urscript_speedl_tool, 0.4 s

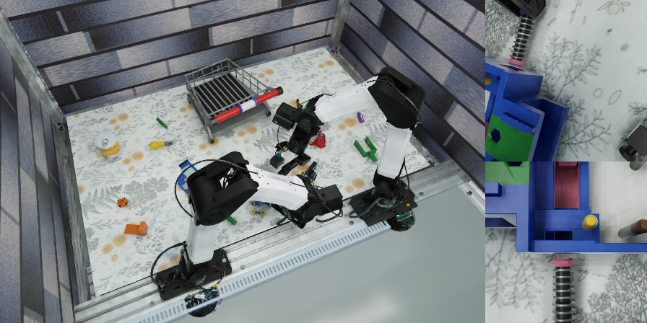R 127 933 635, -35 86 -36, -73 -1 69, 12. L 116 910 514, -17 80 58, 80 46 -39, 93. Camera 955, 0 81 59, 100 0 0

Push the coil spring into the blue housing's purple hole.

speedl(in_tool([0.010, 0.012, 0.003, 0.00, 0.00, 0.00]), a=5) # right
rq_move(235) # right
speedl(in_tool([0.000, 0.000, 0.000, 0.00, 0.00, 0.00]), a=5) # left
rq_move(0) # left
